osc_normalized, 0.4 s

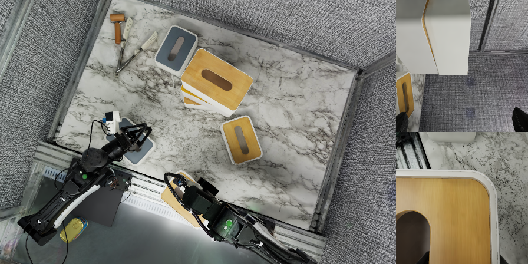R 81 -40 204, 17 46 -87, 93 -36 0, 50. L 218 166 259, 80 -60 -1, 1 0 100, 93. Camera 167 -29 1199, 10 3 -99, 31 -95 0

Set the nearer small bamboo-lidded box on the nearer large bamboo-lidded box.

[0.280, -0.008, 0.184, 0.016, 0.003, -0.067, 0.33, -0.109, -0.138, 0.004, -0.003, -0.009, -0.175, -1.00]
